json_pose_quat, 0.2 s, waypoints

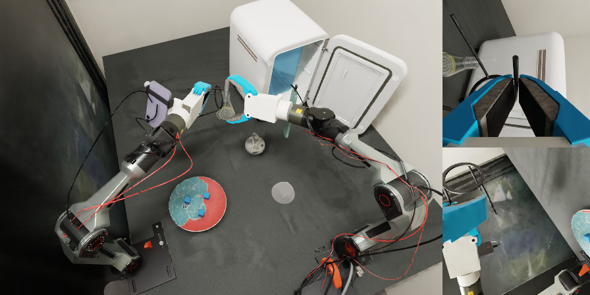R 425 8 323, 49 85 -20, -44 4 -90, 128. L 455 86 340, 89 -33 -32, 24 -26 93, 5. Camera -173 50 962, 54 -1 -84, -4 -100 -2
{"right": {"position": [0.425, 0.008, 0.323], "rotation": [0.633, -0.691, 0.348, -0.035], "gripper": 0.128}, "left": {"position": [0.455, 0.086, 0.340], "rotation": [0.450, 0.704, 0.407, 0.368], "gripper": 0.005}}

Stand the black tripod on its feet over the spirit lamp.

{"right": {"position": [0.442, 0.014, 0.305], "rotation": [0.634, -0.688, 0.351, -0.036]}, "left": {"position": [0.455, 0.086, 0.341], "rotation": [0.452, 0.704, 0.406, 0.369], "gripper": 0.000}}
